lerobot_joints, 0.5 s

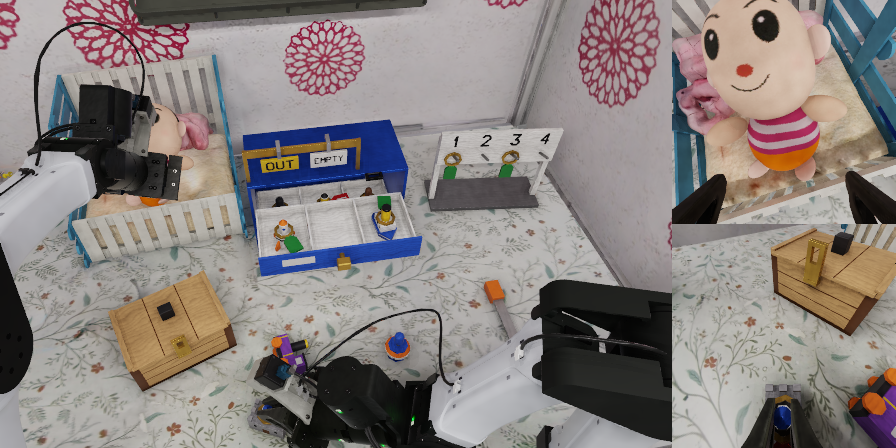R joints 67 93 23 39 4 3, 164 42 52, 41 77 -49, 88 -48 0, 13. L joints -12 118 98 -29 -6 5, 544 197 155, 68 -5 -73, -22 -97 -14, 91. Camera -119 2 745, 65 -12 -76, -18 -98 0
{"right_j1.pos": 66.6, "right_j2.pos": 92.8, "right_j3.pos": 23.4, "right_j4.pos": 39.2, "right_j5.pos": 4.1, "right_j6.pos": 2.9, "right_grip.pos": 14, "left_j1.pos": -12.1, "left_j2.pos": 117.8, "left_j3.pos": 98.4, "left_j4.pos": -28.9, "left_j5.pos": -5.7, "left_j6.pos": 4.8, "left_grip.pos": 99}

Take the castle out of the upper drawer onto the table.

{"right_j1.pos": 66.8, "right_j2.pos": 93.0, "right_j3.pos": 23.5, "right_j4.pos": 39.7, "right_j5.pos": 4.3, "right_j6.pos": 3.0, "right_grip.pos": 30, "left_j1.pos": -12.1, "left_j2.pos": 117.8, "left_j3.pos": 98.4, "left_j4.pos": -28.9, "left_j5.pos": -5.7, "left_j6.pos": 4.8, "left_grip.pos": 100}
